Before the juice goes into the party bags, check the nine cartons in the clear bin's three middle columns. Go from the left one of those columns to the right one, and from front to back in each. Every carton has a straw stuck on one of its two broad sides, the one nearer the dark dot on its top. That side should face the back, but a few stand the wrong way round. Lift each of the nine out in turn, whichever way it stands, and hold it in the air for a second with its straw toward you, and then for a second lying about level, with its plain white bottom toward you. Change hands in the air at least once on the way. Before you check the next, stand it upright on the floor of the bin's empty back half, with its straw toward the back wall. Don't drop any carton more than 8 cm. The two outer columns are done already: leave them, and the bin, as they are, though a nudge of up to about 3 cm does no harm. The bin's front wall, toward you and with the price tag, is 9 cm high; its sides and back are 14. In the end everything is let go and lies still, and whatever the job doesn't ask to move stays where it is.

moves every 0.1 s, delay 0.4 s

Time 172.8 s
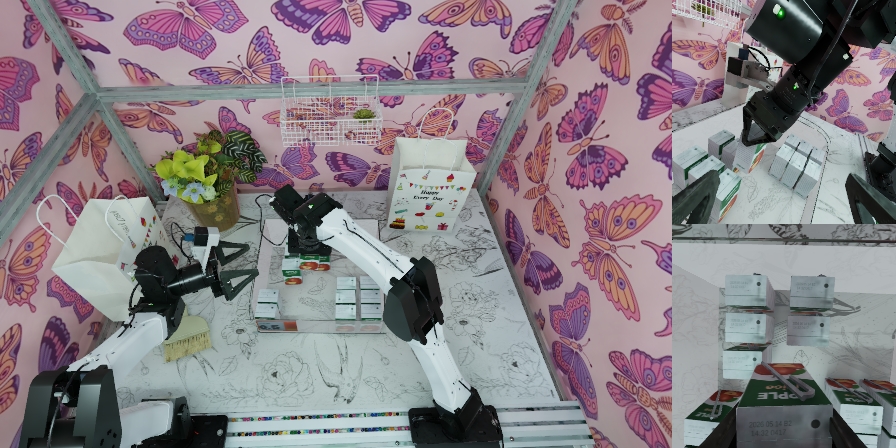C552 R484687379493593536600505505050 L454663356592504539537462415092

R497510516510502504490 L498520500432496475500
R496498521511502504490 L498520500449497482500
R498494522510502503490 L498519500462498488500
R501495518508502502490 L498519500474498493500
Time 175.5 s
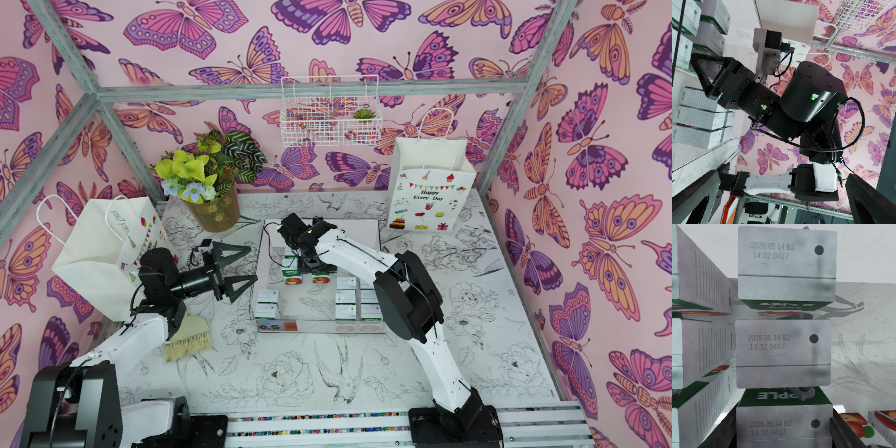C552 R488710381503592539600496502051 L452669358591507541499402518092

R501485496
R501469495
R500453495
R502448491
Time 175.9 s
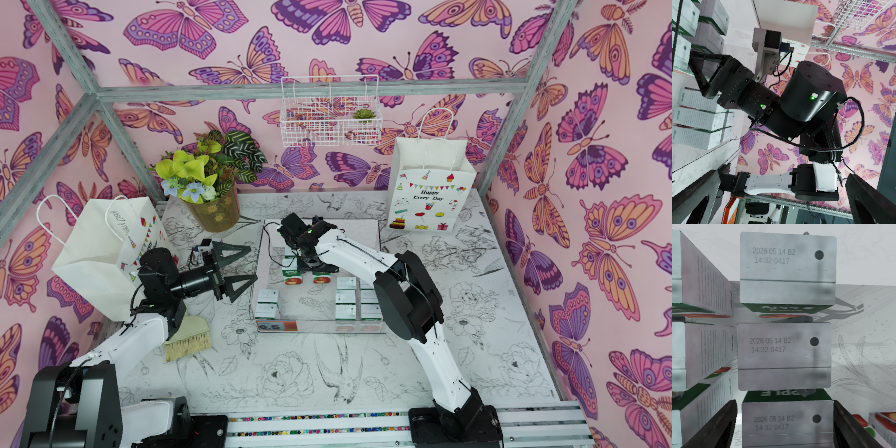C552 R488710382503592539600496502063 L452668358591506541499402517092

R507453484498500501500
R517468463495500502500
R522477448494500504500
R528485430492499507500
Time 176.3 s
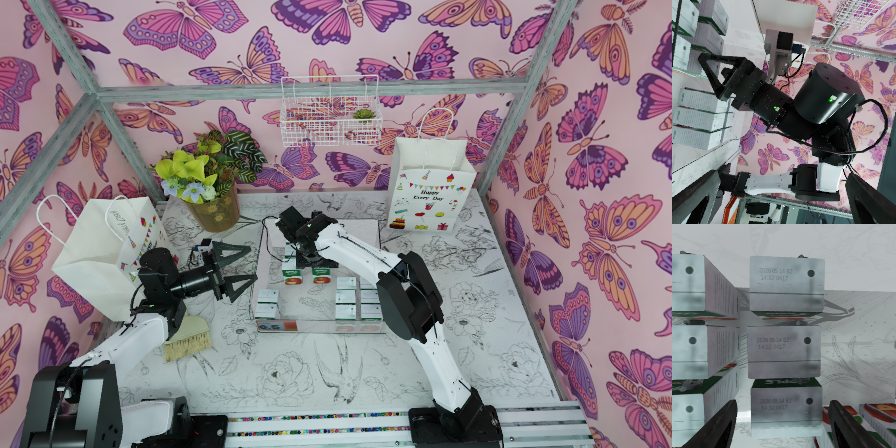C552 R487701382502592540600497502063 L452668358591506541499401517092

R526489423492499511500
R521500430492500513500
R515509438493500513500
R505518459495500511500
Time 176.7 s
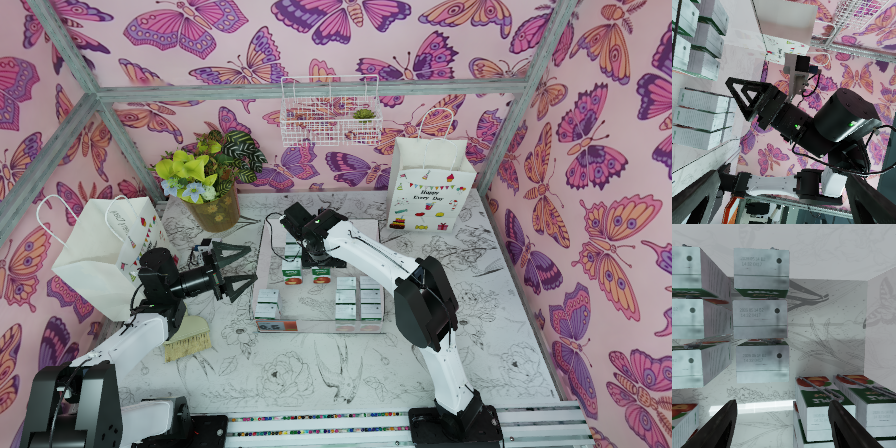C552 R495695373504593537600495502063 L452668358591506541499401517092

R498523474496500509500
R491515489498500508500
R489507496499500507500
R489499498500500506500
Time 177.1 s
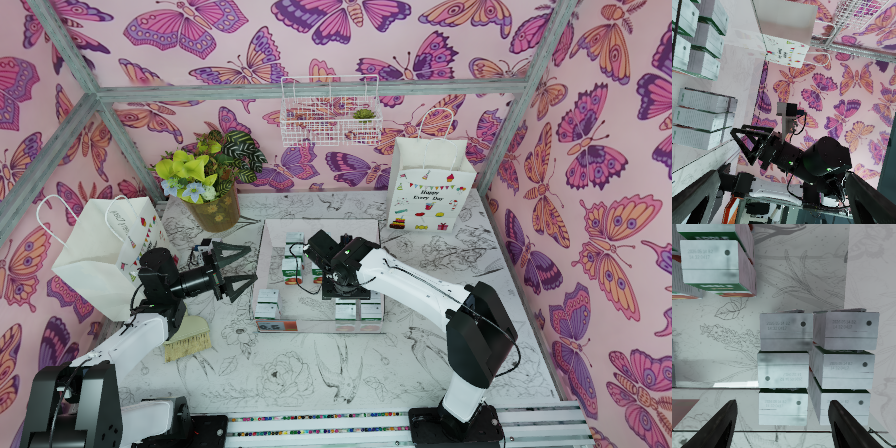C552 R506696351498595530600502502063 L452668358591506541499401517092

R491498496499500505500
R494498494498499504500
R495499494498499503500
R495499493498499503500
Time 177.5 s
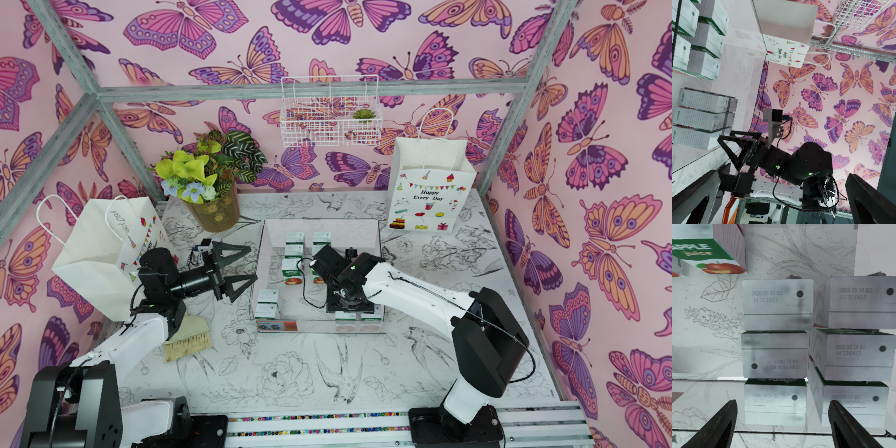C552 R507701347495596529600505502063 L452668358591506541499401517092

R496499494498499503500
R497498496
R499498498
hold
